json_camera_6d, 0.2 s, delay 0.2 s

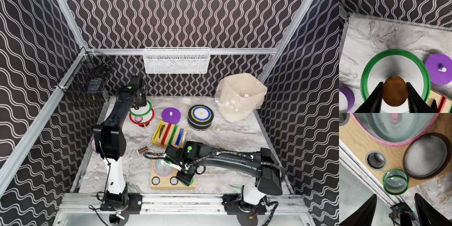R 84 297 723, 3 64 77, 51 -67 54, 66. L -185 -55 923, -7 16 99, 99 -14 9, 39. Camera 870, -1 -63 -77
{"right": {"position": [0.084, 0.297, 0.723], "rotation": [-0.862, -0.371, 0.345, 0.506, -0.674, 0.538], "gripper": 0.066}, "left": {"position": [-0.185, -0.055, 0.923], "rotation": [-0.148, -0.978, 0.146, 0.987, -0.136, 0.091], "gripper": 0.039}}

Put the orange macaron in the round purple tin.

{"right": {"position": [0.084, 0.297, 0.723], "rotation": [-0.861, -0.371, 0.347, 0.507, -0.674, 0.537], "gripper": 0.067}, "left": {"position": [-0.188, -0.071, 0.883], "rotation": [-0.140, -0.987, 0.083, 0.987, -0.132, 0.095], "gripper": 0.036}}
